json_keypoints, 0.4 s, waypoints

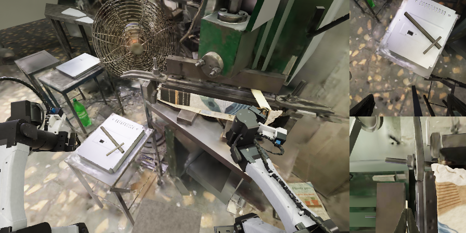R 325 -394 387, 60 -80 2, 4 0 -100, 2. L 276 348 309, 48 -2 -88, -4 -100 0, 93. Camera -122 -41 863, 68 -3 -73, -5 -100 -1
{"right": {"points": [253.3, -298.4, 384.3, 325.1, -394.3, 398.0, 325.8, -394.3, 376.3]}, "left": {"points": [218.3, 350.3, 413.7, 273.8, 291.9, 308.4, 278.0, 405.0, 308.7]}}

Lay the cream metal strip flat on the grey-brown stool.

{"right": {"points": [212.7, -304.1, 377.3, 295.5, -390.7, 389.1, 295.7, -390.9, 369.1]}, "left": {"points": [218.2, 350.3, 413.7, 273.7, 291.8, 308.4, 277.9, 405.0, 308.6]}}
